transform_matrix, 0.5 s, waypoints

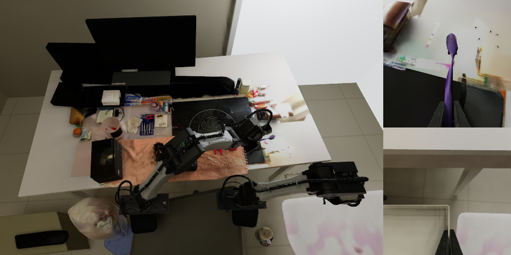R 89 -567 -48, 60 2 -80, 7 -100 3, 2. L 252 -309 66, 20 -67 -71, -96 -29 0, 11. Camera -148 12 968, 48 -2 -88, -4 -100 0
right matrix: 0.795 0.072 0.603 0.089 0.077 -0.997 0.018 -0.567 0.602 0.032 -0.798 -0.048; gripper: 0.002
left matrix: 0.212 -0.956 0.204 0.252 -0.683 -0.294 -0.669 -0.309 0.699 0.003 -0.715 0.066; gripper: 0.011

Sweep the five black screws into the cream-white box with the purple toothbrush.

right matrix: 0.798 0.076 0.598 0.122 0.056 -0.997 0.053 -0.558 0.601 -0.009 -0.799 -0.064; gripper: 0.000
left matrix: 0.235 -0.907 0.349 0.240 -0.543 -0.420 -0.727 -0.412 0.807 -0.019 -0.591 0.055; gripper: 0.000
